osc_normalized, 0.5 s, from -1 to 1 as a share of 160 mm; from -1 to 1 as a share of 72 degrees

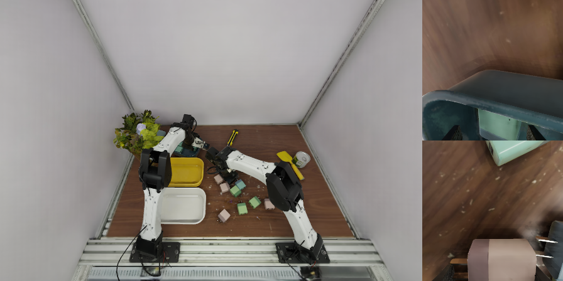R 334 -22 26, 18 -20 -96, -77 -64 -1, 61. L 530 177 59, 33 -17 -93, -85 38 -37, 53. Camera -49 58 799, 64 2 -77, 0 -100 -2

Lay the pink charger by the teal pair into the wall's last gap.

[-0.226, -0.439, 0.294, 0.036, 0.166, 0.465, 0.39, -0.097, -0.005, 0.258, 0.001, 0.049, 0.016, -0.81]
